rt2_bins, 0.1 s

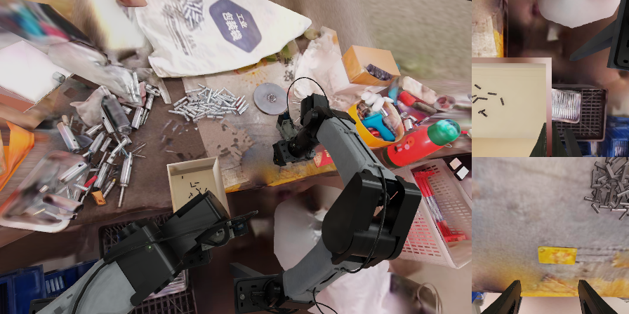R 366 -303 39, -3 1 -100, 21 -98 -1, 61. L 153 -36 134, 5 -36 -93, -98 -17 1, 3. Camera 150 1 700, 31 -21 -93, -6 -98 20

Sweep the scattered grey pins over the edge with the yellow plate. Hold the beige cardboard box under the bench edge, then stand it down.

0 130 128 135 127 126 128 83 134 129 127 129 128 128 255
